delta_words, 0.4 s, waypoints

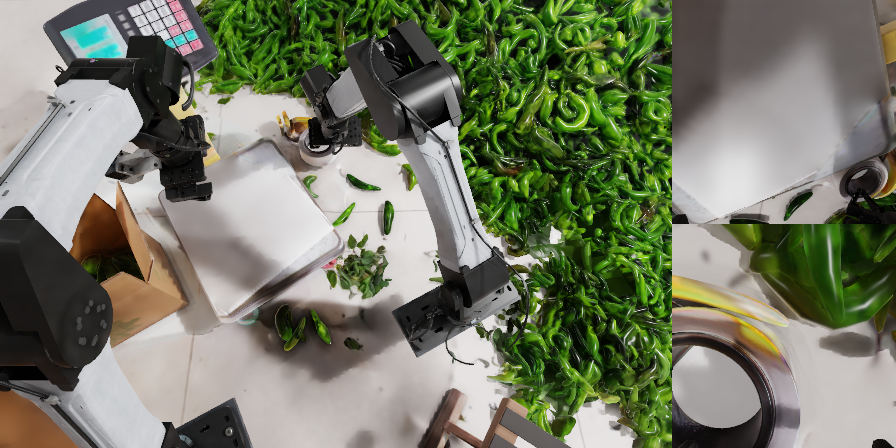R -6 761 535, 0 93 36, 100 -1 4, 76. L -237 548 318, 1 99 13, -20 -13 97, 87. Camera 830, -1 93 38, 100 1 0

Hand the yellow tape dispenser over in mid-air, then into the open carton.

R left 3 up 3 away 8 tipaway 2 tipleft 1 open 1 L left 2 down 2 near 38 tipnear 9 cw 2 tipleft 1 open 1
